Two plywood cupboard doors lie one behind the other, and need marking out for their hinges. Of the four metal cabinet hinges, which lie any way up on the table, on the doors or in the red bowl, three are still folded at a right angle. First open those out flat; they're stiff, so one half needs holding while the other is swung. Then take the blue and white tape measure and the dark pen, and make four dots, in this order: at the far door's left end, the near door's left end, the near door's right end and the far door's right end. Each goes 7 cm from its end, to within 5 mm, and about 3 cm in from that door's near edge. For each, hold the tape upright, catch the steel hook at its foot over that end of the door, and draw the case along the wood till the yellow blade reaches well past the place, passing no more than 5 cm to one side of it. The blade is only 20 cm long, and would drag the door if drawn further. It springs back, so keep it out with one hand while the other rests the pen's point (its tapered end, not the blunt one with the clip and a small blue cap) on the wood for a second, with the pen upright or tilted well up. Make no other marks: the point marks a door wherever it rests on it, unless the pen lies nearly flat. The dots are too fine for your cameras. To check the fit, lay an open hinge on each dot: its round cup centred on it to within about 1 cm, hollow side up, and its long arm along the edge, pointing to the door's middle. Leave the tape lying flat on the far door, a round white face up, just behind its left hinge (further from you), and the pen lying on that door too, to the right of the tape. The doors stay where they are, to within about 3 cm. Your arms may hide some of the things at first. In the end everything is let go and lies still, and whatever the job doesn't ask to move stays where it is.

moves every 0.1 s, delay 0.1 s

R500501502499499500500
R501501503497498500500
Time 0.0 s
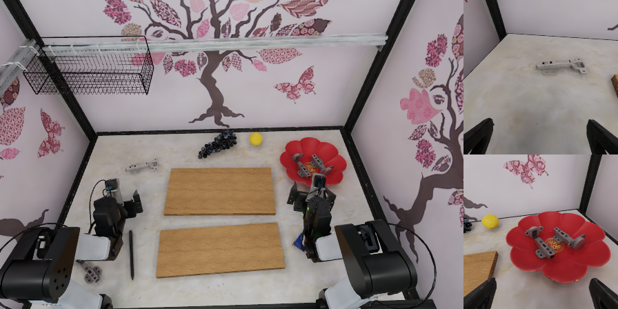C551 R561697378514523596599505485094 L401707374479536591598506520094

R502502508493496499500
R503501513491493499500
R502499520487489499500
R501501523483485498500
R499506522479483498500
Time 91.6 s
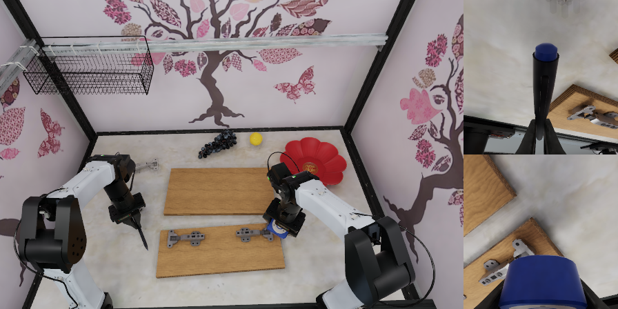C551 R532707344493600502584507446064 L422707345518595476586497551008

R469498527522503492490 L519503518495481499493
R471498527521503493490 L518503517495482499493
R469498530521502493490 L518503518495481498493
R467498533523503493490 L519504520495480498493
R469497532522502493490 L517504519495482499493
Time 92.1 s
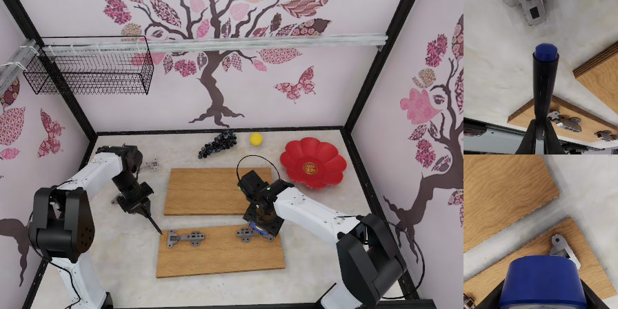C551 R519706348500598522587511451064 L428707355523595480574496567008

R466496532523502493490 L519504520495481499493
R466494533524502493490 L519504521496481499493
R468494531523502493490 L518505519496482499493
R467494531524502493490 L518506521496481499493
R466493532525502493490 L519506524496480499493
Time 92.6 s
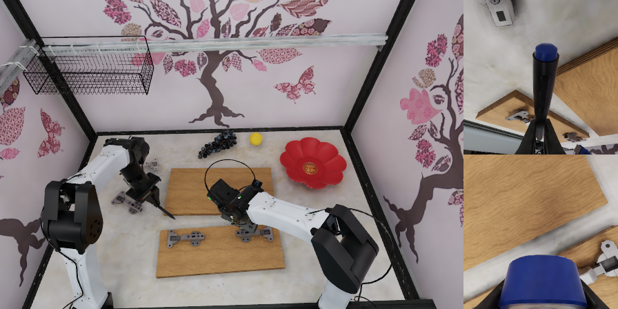C551 R504706354507591542589513457064 L434706364527595484559497581008

R469493531523502493490 L518506523497482499493
R466492530524501493490 L518506524497481498493
R466491531525501493490 L519506524497481498493
R469491529524501493490 L517507523497482498493
R467491528525501493490 L519508524497482499493
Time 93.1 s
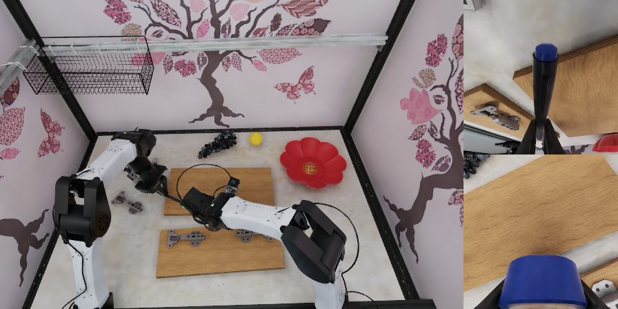C551 R491705360511580559592514463064 L439705372531595489543496590008

R466489529526501492490 L519508525496481499493
R468489527524501493490 L518507524496482499493
R466489526524500492490 L518508524496481498493
R466489526525500491490 L518508523496481498493
R469489525524500492490 L517508522496482499493
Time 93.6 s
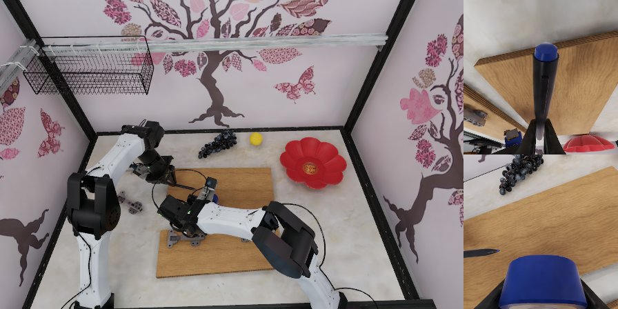C551 R476704366514565575594516469064 L445705383533594496524496597008

R469495523524500492490 L517514523497482499493
R472498521523500492490 L516518521496483499493
R478497519519501494490 L512519515496486499493
R485503515516502495490 L509524513497489499493
R490505513514502497490 L506526509497492499493
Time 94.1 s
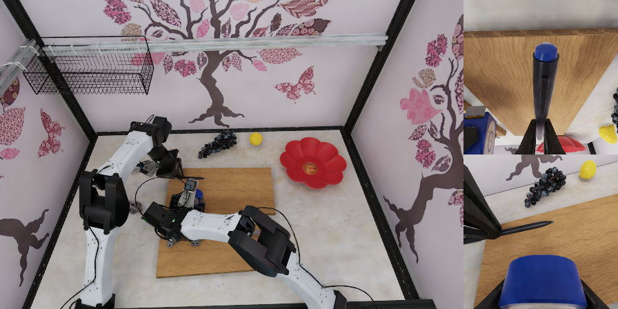C551 R462706372515546588597513477064 L450707392534594502504497600008

R492507511513503498490 L506528508498494500493
R495506509510503498490 L505528504497495500493
R497506507509503499490 L504528501497497500493
R499504506508503500490 L502527499497498500493
R500504505507503500490 L501527499497498500493
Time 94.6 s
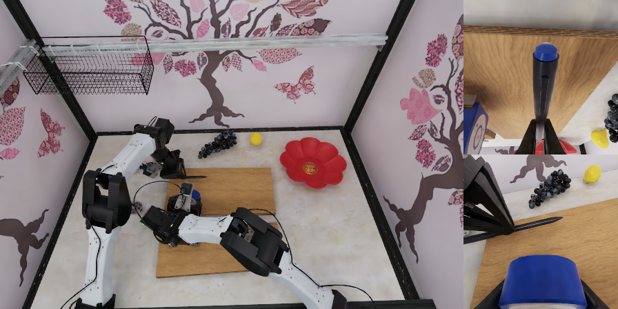C551 R459710373515540590597511479064 L452710394535594504499496600008

R501507504507503500490 L501527499497499500493
R502510504506503499490 L501526499497499500493
R503511503506503499490 L501525499497499500493
R504512503505503498490 L501526498496499501493
R505509502505503498490 L501523497496499501493
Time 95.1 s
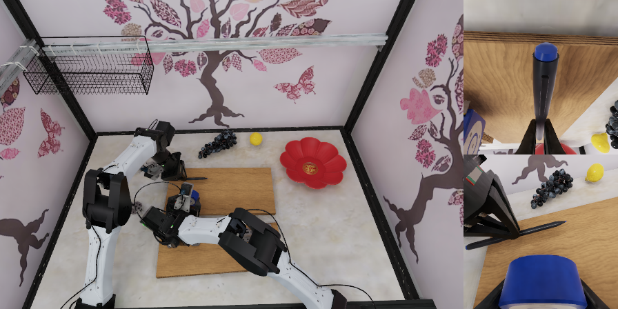C551 R458711374514539591597514479064 L452714395535594505498495600008

R505508502505503498490 L501521497496499501493
R505507502505503498490 L501518497497499500493
R505506502505503497490 L501518496496499500493
R506507502505503497490 L501518496496499501493
R506507502505503497490 L501517496496499501493
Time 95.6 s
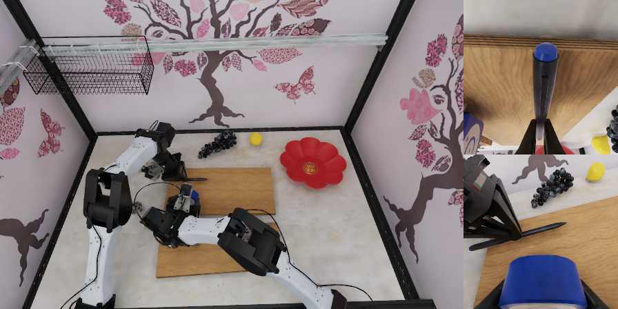C551 R458712374514538591597515479064 L452715395535594505498496600008

R505506501504503498490 L501515496497499500493
R504503501502502498490 L500511497
R502500501 L500504499
hold
hold
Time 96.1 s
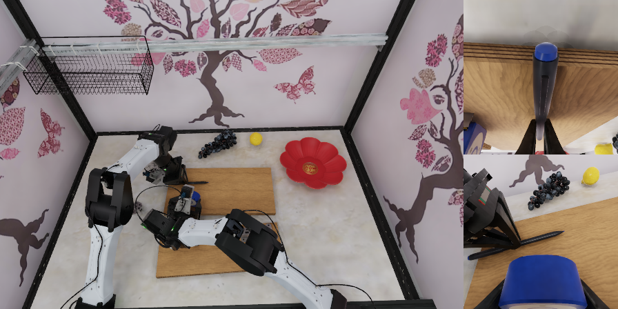C551 R459713375517535592596513477064 L452719394535594502497499600008

hold
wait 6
R500500500500500500529 L499500500500500500531
R500500500500500500529 L500500500500500500531
R500500500500500500526 L500500499500500500522
hold
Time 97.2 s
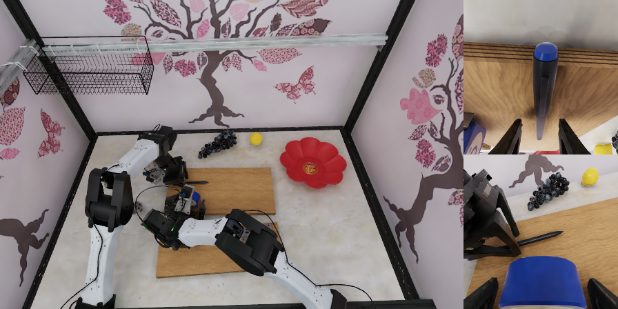C551 R459713375518534592596513477091 L452719394535594503497498600037

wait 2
L500498501
R500500499 L499497501
R500500498 L499496501
R499496494 L498489500
R498491490 L497482500
R497479483 L495467500
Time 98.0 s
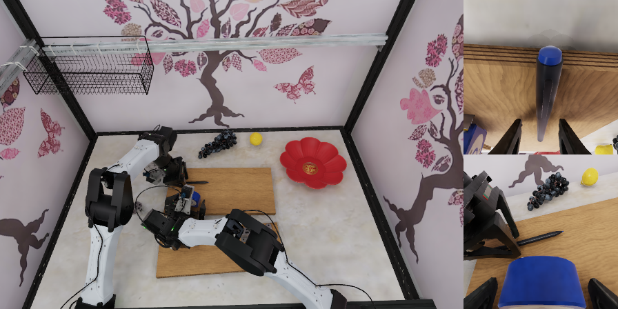C551 R459714375518534592597512477092 L452720394534594502497499600037

R495466478 L493452501
R494453478501499502500 L491445501502503500500
R495442480502498504500 L489446497501505500500
R498447488503499505500 L489463493499504500500
R500459494503500505500 L491481490497503500500
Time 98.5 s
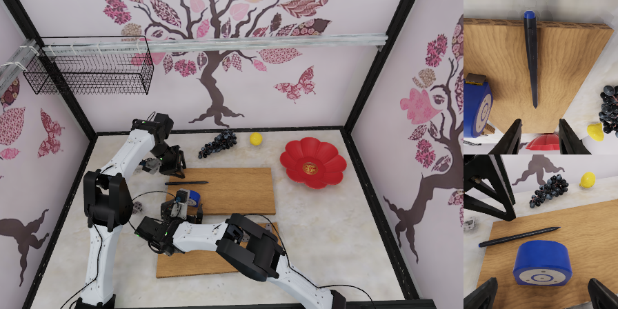C551 R458708367517536592597508479092 L451704396535593506499494600037

R501474497502500504500 L493497489495502501500
R501483498 L495498492496501500500
R500484498 L496497496
R500484498 L496497498
R500485498 L497497500
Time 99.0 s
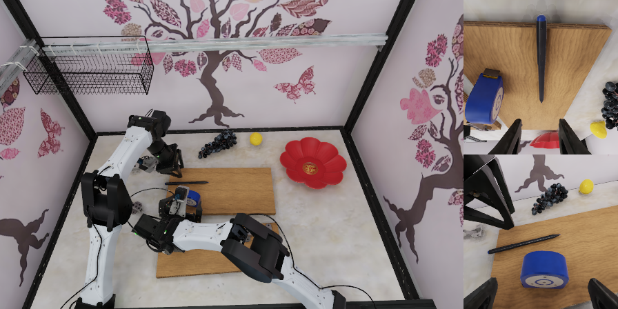C551 R458703367516535592597510479092 L450702394534594502501498600037

R500487498 L498498500
R500493498 L499499500
hold
R500505499
R501505499
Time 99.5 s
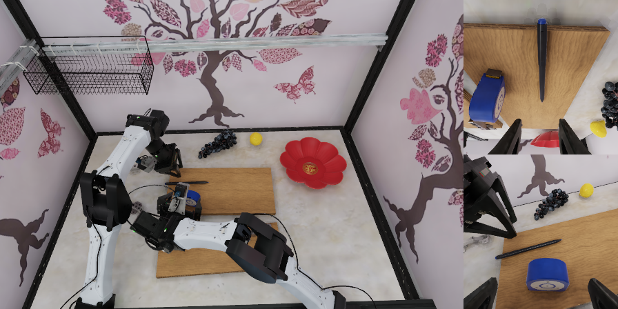C551 R457698367515534593597514479092 L449701393535594501501498600037

R501505500
R501504500
R500503500
R500503500
R500503500
R500502500
R500502500
R500502500
R500502500
R500502500
R500502500
R500502500
hold
R500497499500497499500 L499496501502505499500
R500493498500494499500 L498492500504511498500
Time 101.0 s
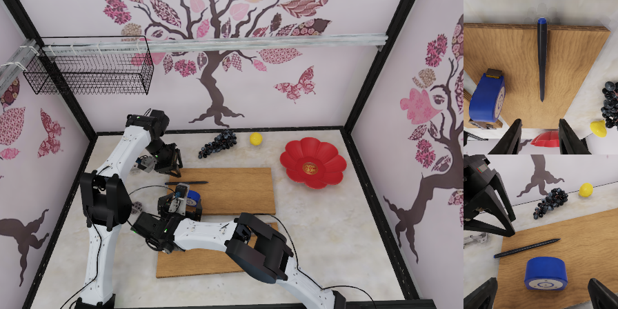C551 R458699366515534593597513479092 L449701393535594501501498600037

R500492499500491499500 L497493500507518496500
R496484502501488502500 L497495500508523495500
R492479504501486505500 L498499499509526495500
R490479507501484506500 L499501498509527494500
R489482508500484506500 L501502498510528494500
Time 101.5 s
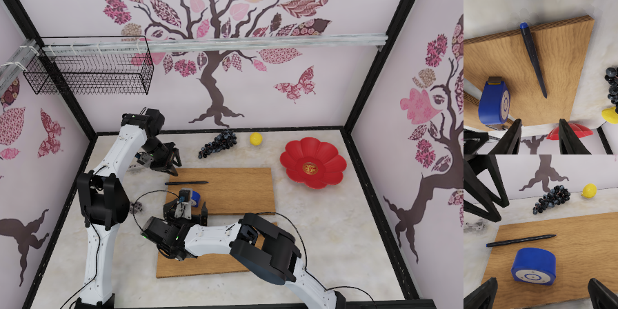C551 R461702364508534594599506489092 L448699394539592502522489597037

R489483509500483506500 L501503498510528494500
R490483510501484506500 L500505497511528494500
R490483509501483506500 L500506497511528493500
R489482508502483506500 L499506497511527493500
R489480507502483506500 L500502500513526493500
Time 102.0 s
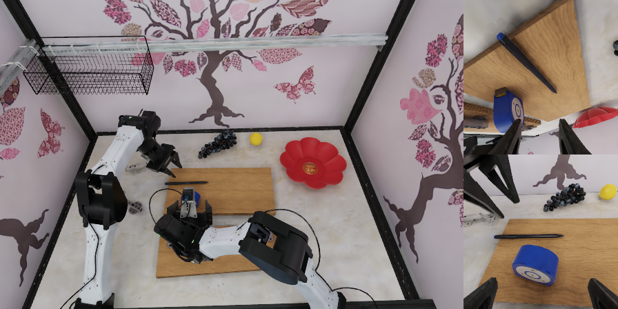C551 R462703365493536593600504505092 L447700393546589499549476584037

R489480508502483506500 L501503500514526493500
R489479508502483506500 L501504500514527492500
R489479507502482506500 L502503501516527492500
R490480506502482506500 L501502503517526491500
R489480505502482505500 L501503502517526491500
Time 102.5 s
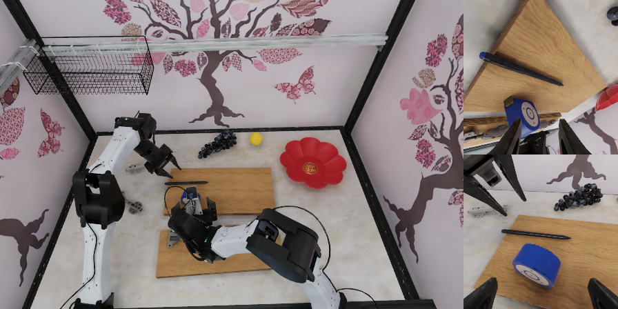C551 R463704366479538590598503521092 L446702393552585497569460561037

R489479505503481506500 L501501503517526491500
R489479505503481506500 L501500503518526491500
R490479505503481506500 L502502502518526491500
R489478505503481506500 L502503502519525491500
R489477504504481506500 L502504501519525491500
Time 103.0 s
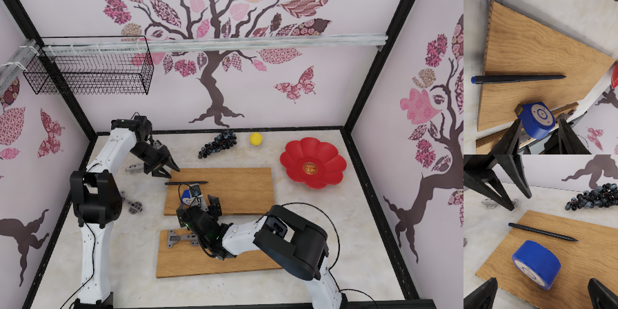C551 R464705367465540585593503537092 L445702393558581497578445531037

R489477503504481506500 L502504502520524490500
R490477502504481506500 L502500503521524490500
R489477502504481506500 L502500504521523490500
R490477502504481506500 L502498504521523490500
R490476502504481506470 L502500503521522490500
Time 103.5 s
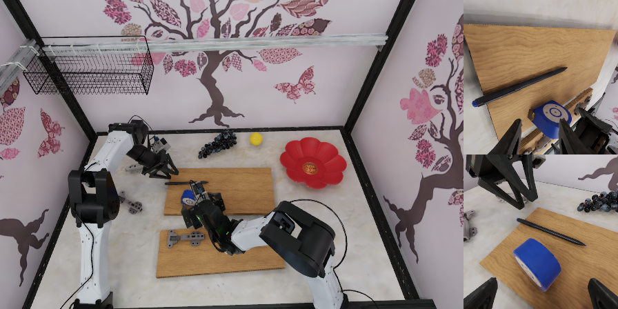C551 R464706368452541577585503552092 L444704392564577496577436497037

R491477501505481506470 L502502502521522490500
R491477500505480505484 L502503501522522490500
R491477500505480505500 L503501503523522490500
R491476500505480505500 L503500503524522490500
R491476500505480506500 L503499504525521489500
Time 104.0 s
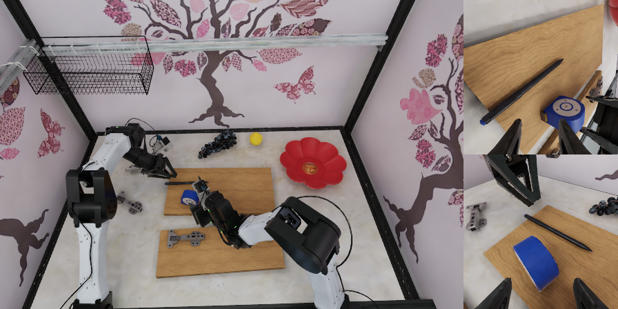C551 R465707369441543568576503565063 L443706392569572496567434465037

R492477499505480506500 L502501503524521489500
R492477498505479506500 L502500503525520489500
R493477498505479505500 L502498504526520489500
R493478497505479505500 L503500502526520489500
R493478497505479505500 L503498503526519489500
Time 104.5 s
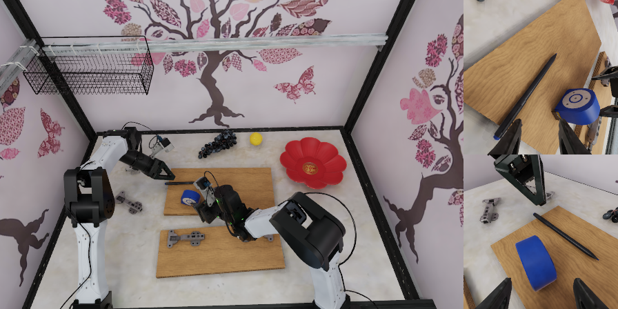C551 R466707370430543557564504577063 L441707392575567497549442435037

R493479497505479504500 L503499503526519489500
R493479498505479504500 L503498503527518489500
R492479499505479504500 L503499503527518489500
R492478499505480504500 L502500502526517490500
R492481498504480504500 L502499503526516490500
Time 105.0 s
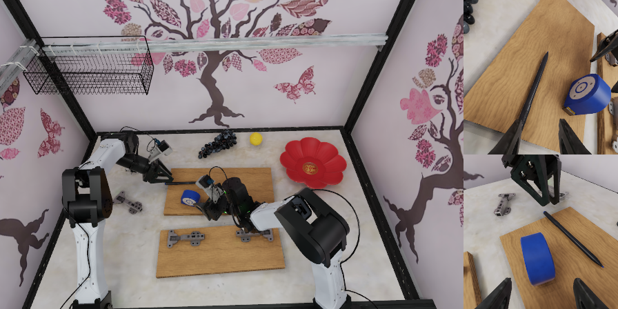C551 R467706370421543544550503587063 L441708392579561499529461413037

R494485498504480503500 L502499502526515490500
R495487498503480503500 L502500502527515490500
R495490498503481503500 L503499502525514490500
R496493497502482503500 L503497503524513491500
R495496495501484502500 L504496503519510492500
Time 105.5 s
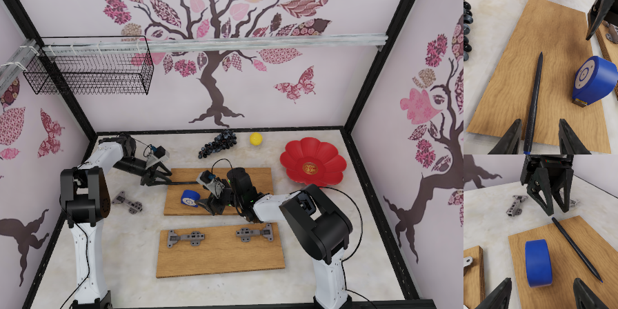C551 R468704371415542532536502593063 L440709392583555501510486402037

R496496496501486503500 L504498502515508493500
R495494497502489503500 L504499501509505494500
R495493498502492503500 L503499501506503494500
R496492499502493504500 L503499500503501495500
R495491500502494504500 L503499500502501495500
